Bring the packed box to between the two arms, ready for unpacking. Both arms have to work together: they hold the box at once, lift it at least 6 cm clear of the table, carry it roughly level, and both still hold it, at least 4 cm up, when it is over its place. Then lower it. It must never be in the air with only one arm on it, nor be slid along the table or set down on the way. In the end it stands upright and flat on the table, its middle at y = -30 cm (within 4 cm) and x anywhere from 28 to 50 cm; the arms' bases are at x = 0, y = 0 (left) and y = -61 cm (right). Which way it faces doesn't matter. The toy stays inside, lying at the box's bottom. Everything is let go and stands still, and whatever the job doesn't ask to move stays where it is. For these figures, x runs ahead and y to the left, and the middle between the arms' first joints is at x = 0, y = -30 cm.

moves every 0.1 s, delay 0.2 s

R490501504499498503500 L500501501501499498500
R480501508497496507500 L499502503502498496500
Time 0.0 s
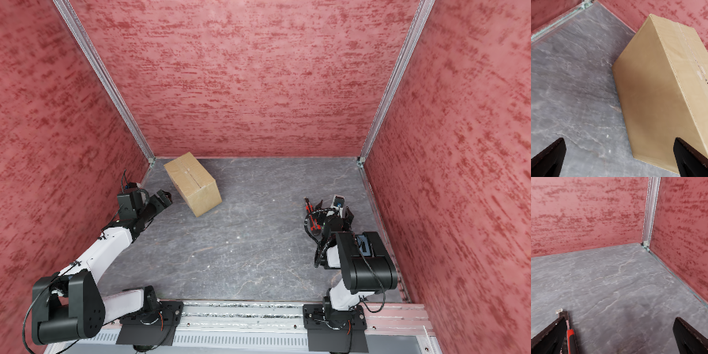C550 R564693369532519593595501467095 L388684371495560580582457538096

R467501514496494511493 L499503505503496493493
R462496519497493514493 L498503508504495491493
R462495519497494515500 L497500509506495490500
R462497517496495516495 L497498510507494490500
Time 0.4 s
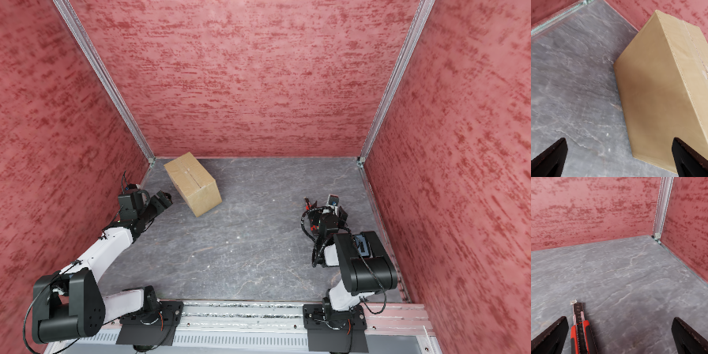C550 R556695372525525594596504473091 L389686371496561579580454540092

R461498517495495517495 L496497511508494490500
R462498517495495517500 L496496512508494490500
R461500517495494517500 L496497512508494490491
R459504517494493517500 L496496511509494490491
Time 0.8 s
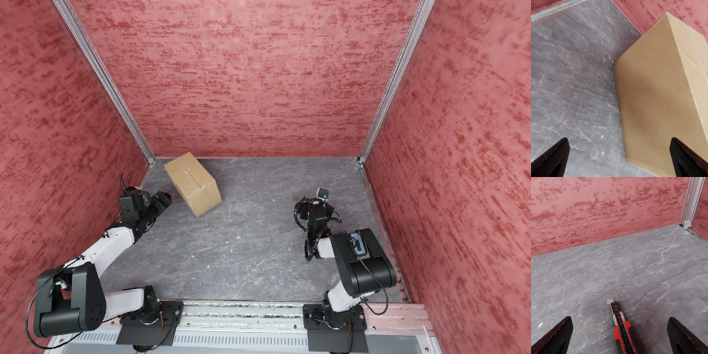C550 R544695378514531594597517480085 L388688372497560580572446543090

R458506516493493517500 L496496511509494490495
R457504517493492517491 L495495511509494490495
R455501518493492518491 L495495512509494489495
R456501518494492517495 L495494512509494490500
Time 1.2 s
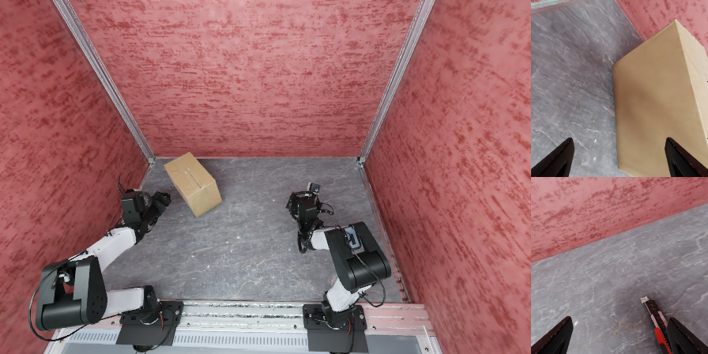C550 R531696383502537593594530486083 L388690374498557582564438545080

R455502517494492517495 L496495511509494490500
R455503517493492517495 L496495511509494490500
R456501516493492517500 L496495511509495490500
R454499517494491517495 L495495511509495490491
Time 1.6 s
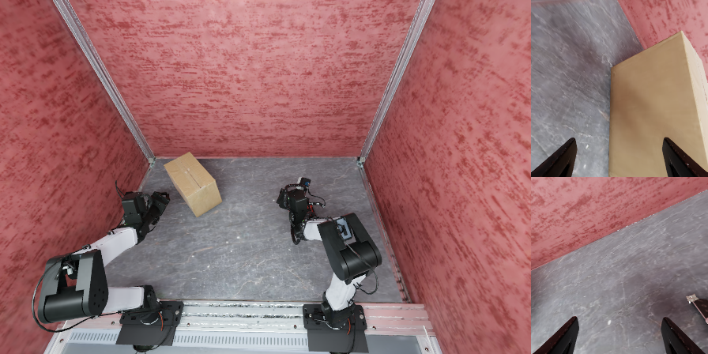C550 R518697388489542590590544491073 L387691376498554584555430546077

R453499517494491518495 L495494511509494489491
R454500516494491517500 L496494511509494490495
R453499516494491517495 L496494511509494490495
R452498516494491517495 L495494511509494490500
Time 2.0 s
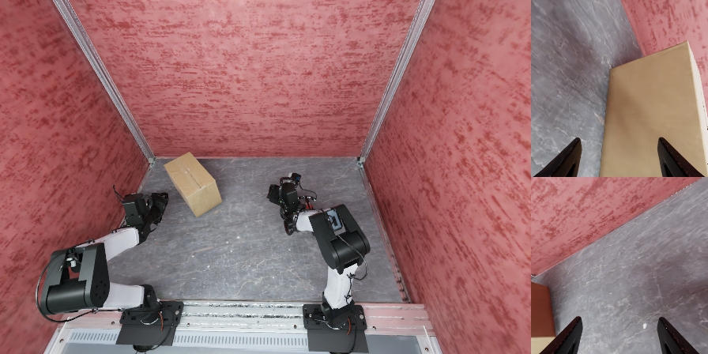C550 R505698394475544586582556494068 L387693378498551586545424547068

R453497516494491517500 L495494510508494490500
R453497516494491517495 L495494510509494490500
R453498515493490517495 L495494510509494490500
R454497515494490517500 L495495510508494490500
